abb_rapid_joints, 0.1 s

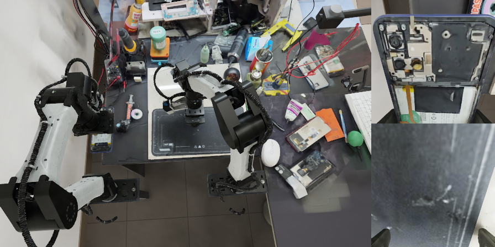R joints 25 110 70 -58 -3 -66, 271 -93 29, -15 0 -99, 99 1 -15, 93. L joints 0 73 57 -74 0 0, 196 230 131, -1 -1 -100, 0 -100 1, 74. Camera -44 -47 864, 32 -1 -95, -6 -100 -1
T_ROB_R: MoveAbsJ [24.8,109.8,70.1,-58.1,-3.3,-65.6], vmax, fine, tool0;
T_ROB_R: g_MoveTo 92.7;
T_ROB_L: MoveAbsJ [0.0,73.4,57.4,-74.2,0.3,0.1], vmax, fine, tool0;
T_ROB_L: g_MoveTo 74.4;

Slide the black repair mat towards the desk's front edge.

T_ROB_R: MoveAbsJ [24.8,109.2,68.6,-57.1,-3.3,-65.6], vmax, fine, tool0;
T_ROB_R: g_MoveTo 93.8;
T_ROB_L: g_MoveTo 56.3;
